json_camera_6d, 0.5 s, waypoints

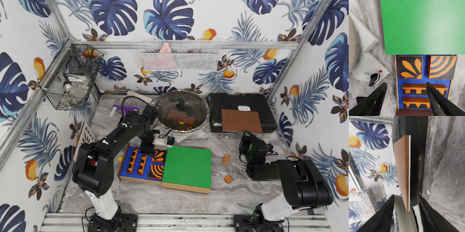R 363 102 944, 10 -55 83, -5 83 55, 45. L -93 156 878, 23 60 76, -13 80 -59, 74. Camera 902, 1 -62 -78
{"right": {"position": [0.363, 0.102, 0.944], "rotation": [0.994, 0.092, -0.058, -0.045, 0.833, 0.551], "gripper": 0.045}, "left": {"position": [-0.093, 0.156, 0.878], "rotation": [0.965, -0.041, -0.259, -0.125, 0.796, -0.592], "gripper": 0.074}}

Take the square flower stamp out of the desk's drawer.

{"right": {"position": [0.363, 0.102, 0.944], "rotation": [0.994, 0.094, -0.057, -0.046, 0.830, 0.556], "gripper": 0.046}, "left": {"position": [-0.083, 0.168, 0.888], "rotation": [0.959, -0.059, -0.276, -0.127, 0.785, -0.607], "gripper": 0.075}}
